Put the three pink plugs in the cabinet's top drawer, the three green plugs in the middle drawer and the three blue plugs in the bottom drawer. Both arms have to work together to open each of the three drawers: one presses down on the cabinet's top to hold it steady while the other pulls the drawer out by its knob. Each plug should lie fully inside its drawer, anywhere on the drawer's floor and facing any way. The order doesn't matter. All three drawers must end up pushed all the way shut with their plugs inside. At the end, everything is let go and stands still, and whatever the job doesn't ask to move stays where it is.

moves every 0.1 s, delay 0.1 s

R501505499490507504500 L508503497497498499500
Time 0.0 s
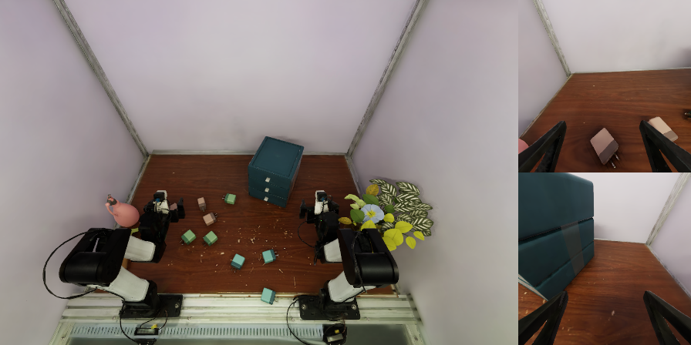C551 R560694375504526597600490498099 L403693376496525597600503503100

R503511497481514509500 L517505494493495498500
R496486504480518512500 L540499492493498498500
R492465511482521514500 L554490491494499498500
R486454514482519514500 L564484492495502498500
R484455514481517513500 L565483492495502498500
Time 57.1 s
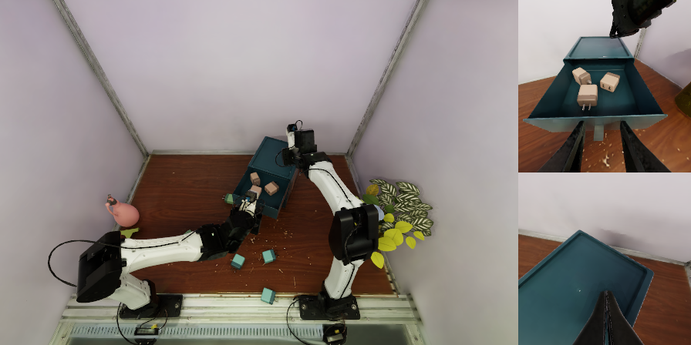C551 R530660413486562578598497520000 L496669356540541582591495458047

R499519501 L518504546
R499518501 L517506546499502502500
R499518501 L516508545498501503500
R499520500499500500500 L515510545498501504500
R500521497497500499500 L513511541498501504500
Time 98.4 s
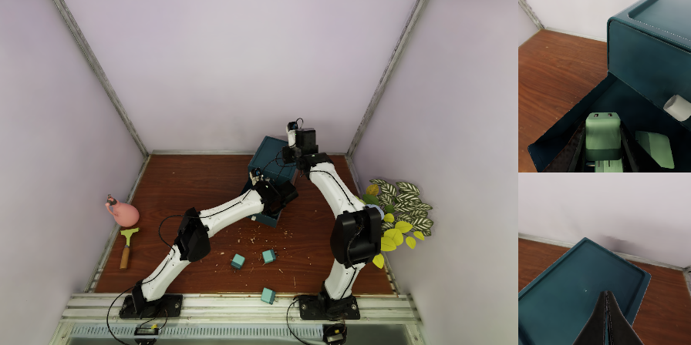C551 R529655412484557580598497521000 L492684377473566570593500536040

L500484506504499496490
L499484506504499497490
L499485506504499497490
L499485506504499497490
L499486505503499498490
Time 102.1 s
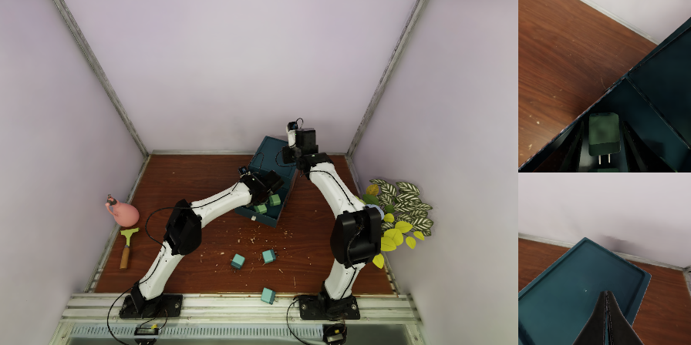C551 R529655412484557580598497521000 L488694384485578560587481546051

L507460486514496508500
L514454485514499504500
L517452486514501501500
L516456475514512501500
L516458463515522501500
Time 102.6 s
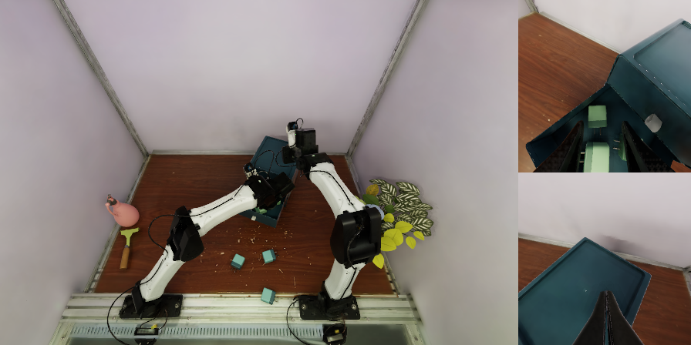C551 R529655412484557580598497521000 L493677378481566573588478542051

L510469449515530503500
L513473449518534501500
L517491452518536499500
L521506454518538500500
L522518459518539500495
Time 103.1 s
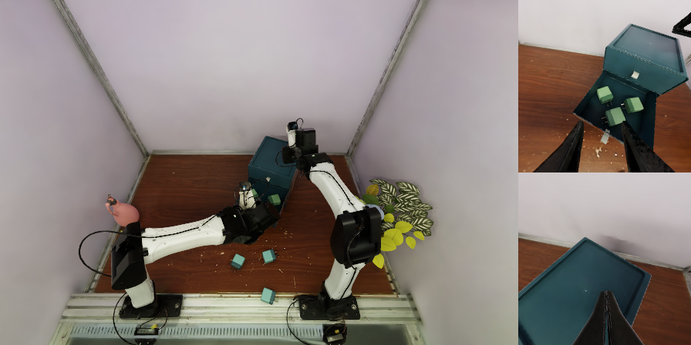C551 R529655412484557580598497521000 L488670356506553584599485502051

L524522462519540499495
L523528480516534499500
L523531494512528499500
L524518512507517497500
L522510524502507496500
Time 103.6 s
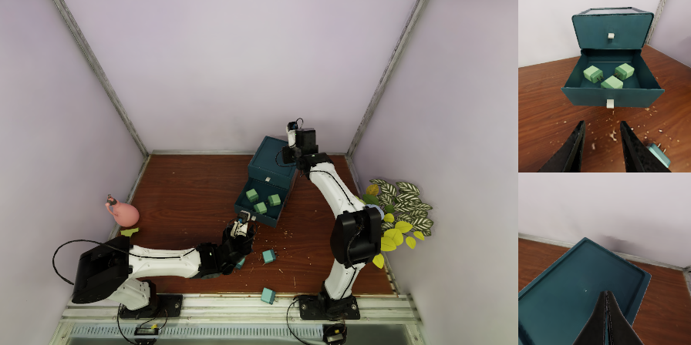C551 R529655412484557580598497521000 L487687345533544584593499464047

L520502520501504495500
L520499511500504495500
L520497503500505495500
L519498502500505495500
L518500501499505495500
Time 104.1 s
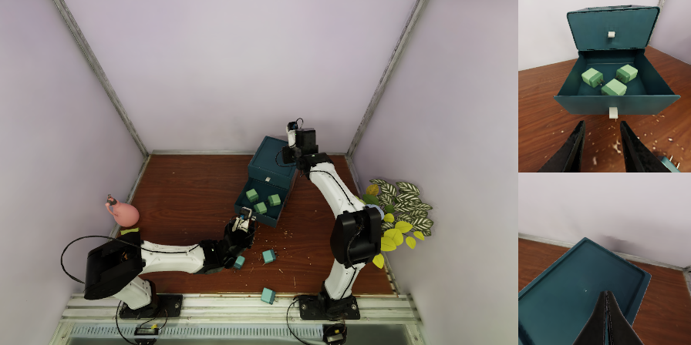C551 R529655412484557580598497521000 L488688350533543584593500463047

L517501501499505496500
L514501501499504496500
L509499501500502497500
L504498501
L502499501
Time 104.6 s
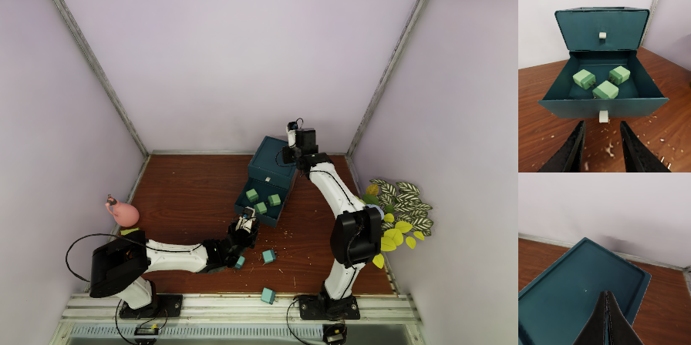C551 R529655412484557580598497521000 L492689350538542582591496459047

hold
hold
L498501500
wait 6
R501512500495501499500 L504501508500502501500
R503524500490501498500 L510500516501503500500
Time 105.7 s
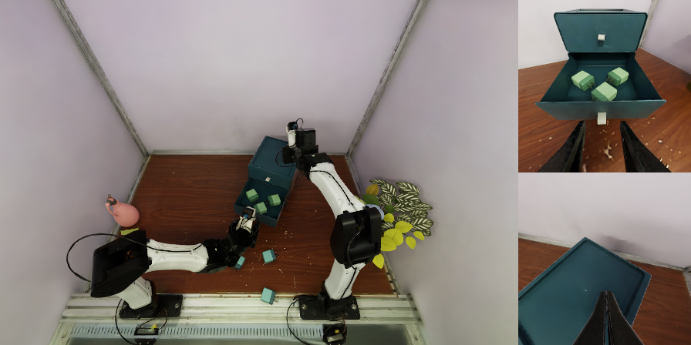C551 R529655412484557580598497521000 L492688350539541582591496459047

R502523502493500499500 L515501524500504500500
R500514505498500500500 L519501527500504500500
R500505504 L521501532500504500500
R499504503 L522501537500504501500
R499507503 L522503541499504501500
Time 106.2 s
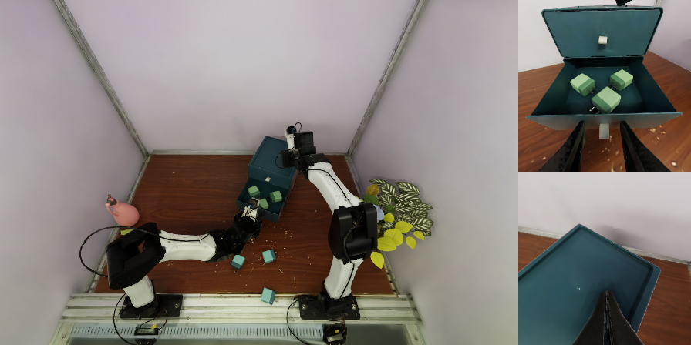C551 R530663413486562577598497521000 L496690362538543582591497460047

R499511501 L521504541499504502500
R500516498 L521505541498504502500
R500521495497500499500 L521505541499504502500
R501521492494500499500 L519505537499503502500
R501521489492500498500 L516504533499503502500
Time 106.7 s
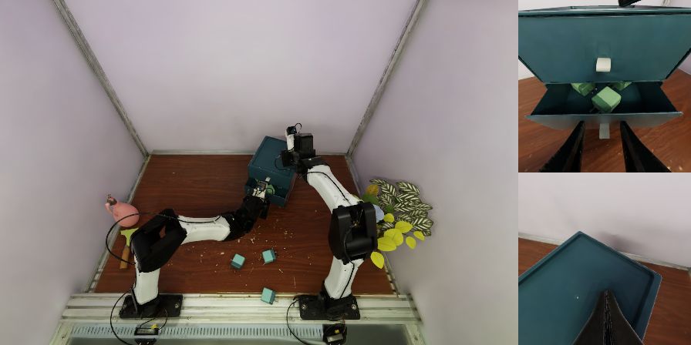C551 R529663415485557581598497521000 L504690380538543582591497460047

R501521489491500498500 L513504523499503501500
R501521489491500498500 L510504517
R501521489491500498500 L509504513499502500500
R501521489491500498500 L509504513
R501521489491500498500 L507501508500501499500
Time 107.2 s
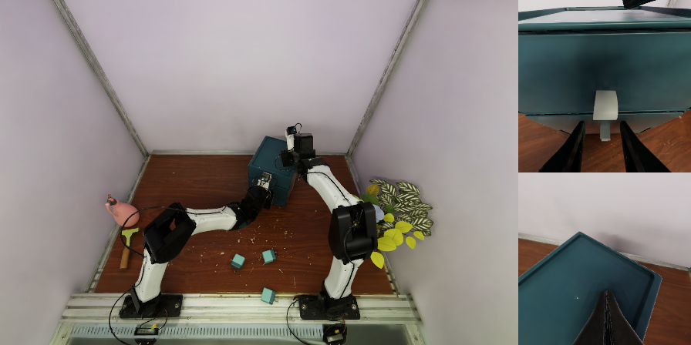C551 R529663415485556581598497521000 L507690390538543582591497460047

R501521489491500498500 L504498504501500499500
R501520489492500499500 L503498504
R502519490492500499500 L504498503
R502519490492500499500 L504498503
R502519491492500499500 L504498503
R501518492493500499500 L504497504
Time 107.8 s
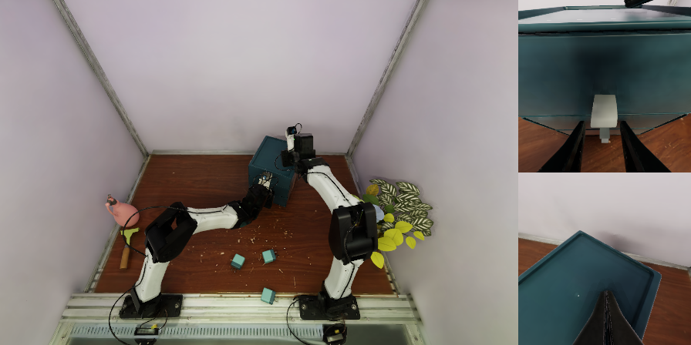C551 R529663415485557581598497520000 L508690390537543582591497460047

R501518492493500499500 L504497504501500497500
R501519492493500498500 L500492494503498495500
R502520491492500498500 L496487484504497492500
R502515491492500498500 L493495475505497491500
R502510490491500498500 L490502469505497491500
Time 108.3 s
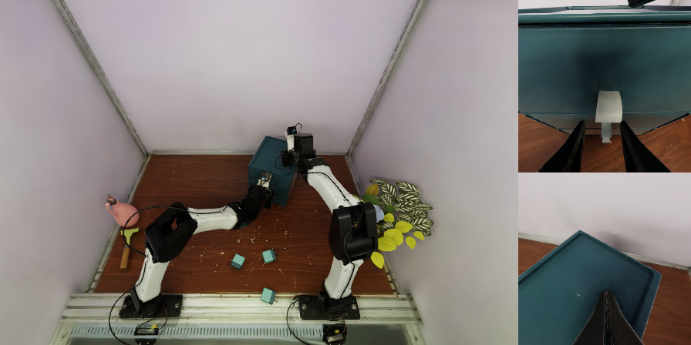C551 R530663415485557581598497520000 L506691389536542583592497461047

R501509492492500499500 L494520467505499492500
R501509495494500499500 L495537470504500492500
R501509497496500499500 L496546478502501496500
R500509497497500499500 L497555485499502500500
R500509497497500500500 L502538498498501501500
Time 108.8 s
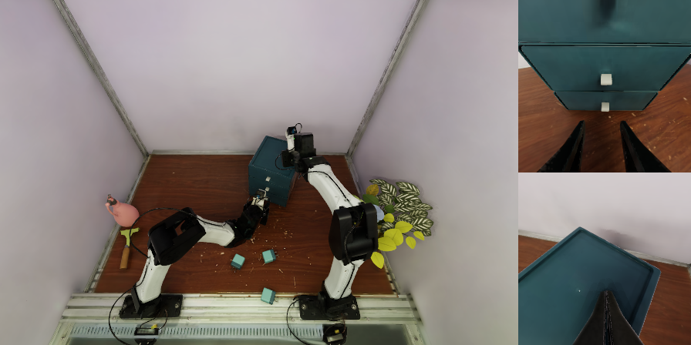C551 R530663413485560579598497520000 L503706379537540584592496461047

R500509497497500500500 L507517509499501500500
R501509498497500500500 L509500509
R500509497497500499500 L509494506500502498500
R500509498497500499500 L502501500
R500509498497500499500 L500505498
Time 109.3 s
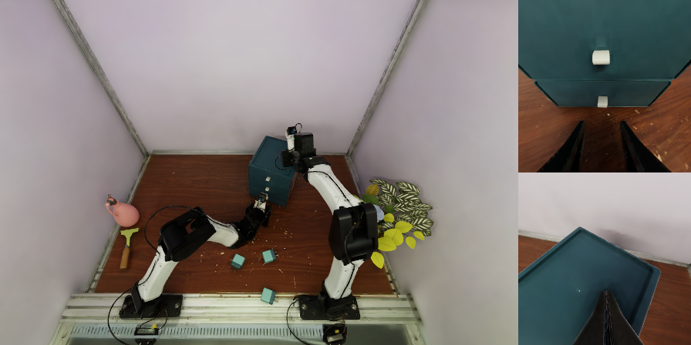C551 R530663413485560579598497520000 L505712381537540584592496461047

R501509498497500500500 L500505498
R501508498497500499500 L500504498
R501508498497500499500 L500504498
R500509497497500499500 L500503498
R500508498497500499500 L499502498
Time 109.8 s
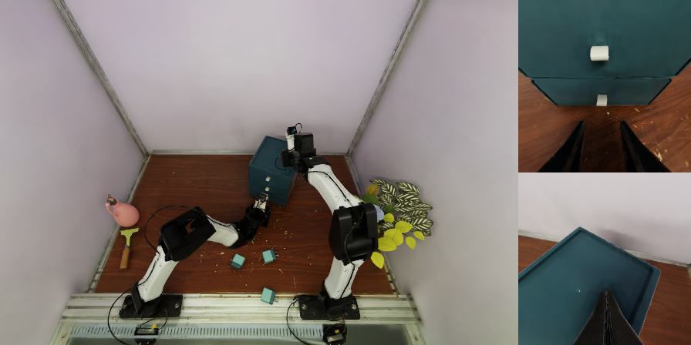C551 R530663413485560579598497520000 L505713381538542583592496460047

R501508498497500500500
R501509498497500499500
R501508498497500499500
R500508498497500499500
R500513499498500500500 L503504511499501502500
R500517500 L508508523498503504500
R500517499 L510506528499502503489
R500518498496500499500 L510503526500501501489
